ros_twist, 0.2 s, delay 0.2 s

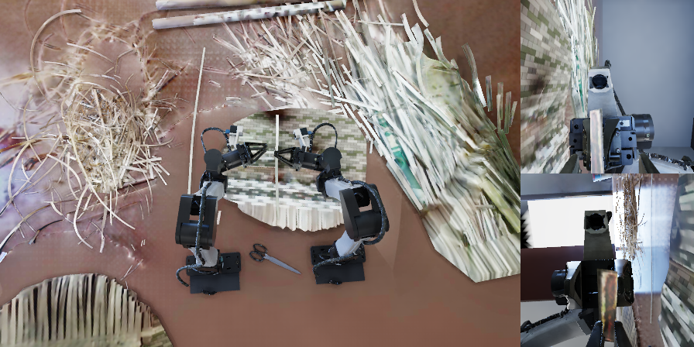R 362 -27 148, 29 96 -2, -5 -1 -100, 10. L 384 20 158, 29 -96 -1, 1 -1 100, 42. Camera 105 56 1088, 20 -2 -98, -7 -100 1

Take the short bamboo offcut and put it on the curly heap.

right_twist: {linear: {x: 0.000, y: 0.000, z: 0.000}, angular: {x: 0.00, y: 0.00, z: 0.00}}
right_gripper: {position: 0.000}
left_twist: {linear: {x: 0.007, y: -0.018, z: -0.007}, angular: {x: 0.00, y: -0.01, z: 0.01}}
left_gripper: {position: 0.043}
